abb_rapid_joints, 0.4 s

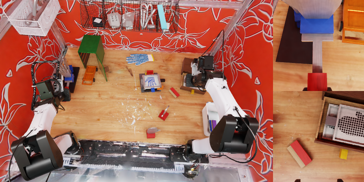R joints -1 84 68 -44 0 -1, 366 -307 169, 50 0 -87, 1 -100 0, 40. L joints 25 61 29 -14 13 13, 286 399 111, 71 10 -70, 12 -99 -1, 20. Camera -118 -13 857, 50 1 -86, 6 -100 2
T_ROB_R: MoveAbsJ [-0.9,84.3,68.3,-44.2,-0.1,-0.8], vmax, fine, tool0;
T_ROB_R: g_MoveTo 39.6;
T_ROB_L: MoveAbsJ [25.2,60.6,29.5,-14.3,13.0,13.2], vmax, fine, tool0;
T_ROB_L: g_MoveTo 19.9;

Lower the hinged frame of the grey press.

T_ROB_R: g_MoveTo 39.8;
T_ROB_L: MoveAbsJ [33.9,69.4,29.9,-6.6,18.1,18.2], vmax, fine, tool0;
T_ROB_L: g_MoveTo 0.0;
